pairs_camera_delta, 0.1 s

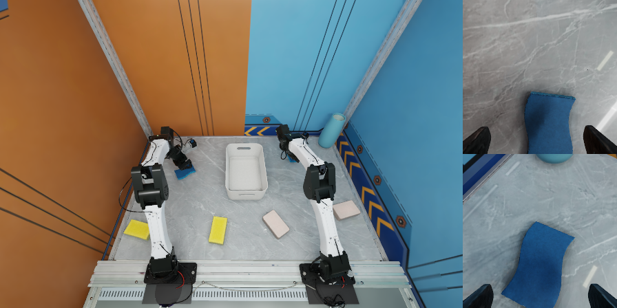R 361 -10 1061, 55 17 82, 58 63 -52, 86. L -243 37 1021, 31 36 88, 58 66 -48, 86. Camera 881, -1 -64 -77

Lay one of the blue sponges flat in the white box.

R: position x=-1 y=-2 z=+0 rotation rx=+0.2 ry=+0.1 rz=-0.2 grip=-1 | L: position x=+0 y=+7 z=-2 rotation rx=-2.4 ry=+3.5 rz=+0.4 grip=-1
